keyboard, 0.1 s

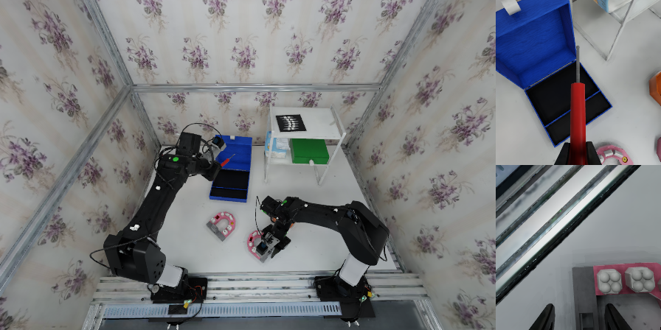R 94 838 241, -32 84 -44, -72 8 69, 42. L -107 612 488, 44 72 54, 78 0 -63, 12. Camera 882, 1 77 63, 100 -1 0

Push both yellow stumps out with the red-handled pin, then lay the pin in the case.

R> a20 r11 w7 i1 e7 l3 L> x12
